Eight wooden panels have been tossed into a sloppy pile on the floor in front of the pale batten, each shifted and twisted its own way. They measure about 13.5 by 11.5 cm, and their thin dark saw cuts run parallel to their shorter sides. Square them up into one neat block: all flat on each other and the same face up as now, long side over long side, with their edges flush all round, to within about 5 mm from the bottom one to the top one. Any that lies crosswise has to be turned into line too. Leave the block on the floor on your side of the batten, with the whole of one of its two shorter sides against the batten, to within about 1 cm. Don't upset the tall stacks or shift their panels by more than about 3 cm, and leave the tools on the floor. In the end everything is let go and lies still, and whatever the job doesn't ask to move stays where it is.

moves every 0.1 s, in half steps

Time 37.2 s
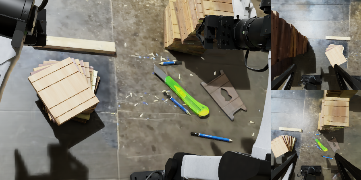C562 R599674368493588546599500515094 L487677354492590543599504511095

R481512503494506499500 L512512492500506500500
R461524503488510498500 L521522484498510500500
R417554507476522500500 L545548466498524500500
R393582509464538499500 L564562451500536498500
R372610509449556499500 L580580440501548496500
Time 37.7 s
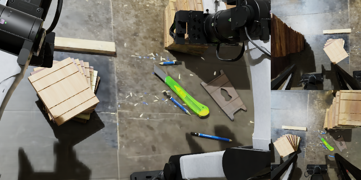C562 R582682370495593536599501512094 L494688347496592539600504499095

R366624508441570499500 L586588441501556494500
R373630503435580502500 L589598449501562494500
R380622500436586506500 L588604455499564494500
R396610493437584513500 L578600466501566494500
R403604484438580519500 L570592472501566494500
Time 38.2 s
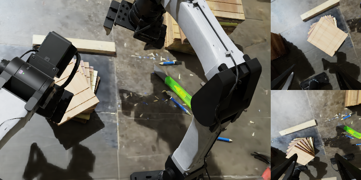C562 R556710375498600497596501471094 L508712334511594531592503460095

R423588478441570524500 L558578482503562494500
R433576475447562525500 L551566489503558492500
R451552481459548523500 L539544497505546493500
R466540484466536518500 L531530500505536493500
R485524483475524512500 L524514502505526495500
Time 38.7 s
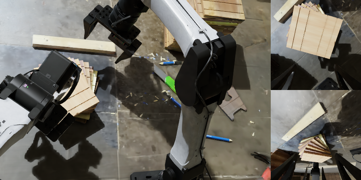C562 R545723374481595477582503443094 L514724331521594526578501437095

R493516480481514505500 L518506501503518496500
R498510479484508501500 L513502498500510498500
R502508480486506499500 L509502496500508498500
R504508478486504497500 L507500495498506498500
R506508479486504497500 L507502495498506498500
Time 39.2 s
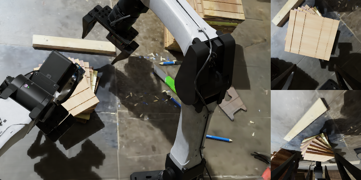C562 R544723374477594476580504440094 L516724332523594526575501433095

R506506481488502498500 L505502495
R507506483488502498500 L503502496
R506504487492500497500
R506500491
R503498494
